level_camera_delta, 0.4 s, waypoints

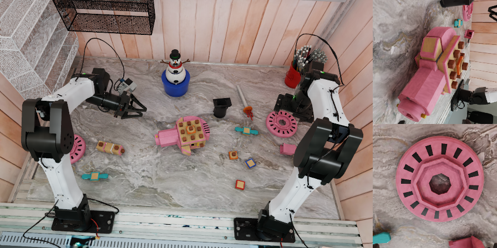R 408 738 471, 7 99 15, 91 -1 -40, 90. L -155 726 473, 89 45 -6, 45 -89 -8, 43. Camera 853, 2 86 50, 100 -2 0

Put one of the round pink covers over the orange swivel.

R518565522505465499501 L500500500500500500499
